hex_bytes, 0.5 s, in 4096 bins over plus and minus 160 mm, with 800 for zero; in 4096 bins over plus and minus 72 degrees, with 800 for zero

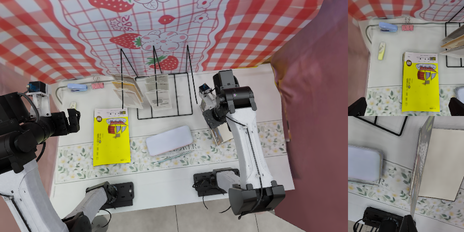R 150 726 152, -5 100 -1, 88 5 47, 0. L -343 598 134, -5 87 48, 100 0 10, 95. Camera 910, 0 98 22, 100 0 0

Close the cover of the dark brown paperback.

8077F38088068047FEFFF800800800800800800000
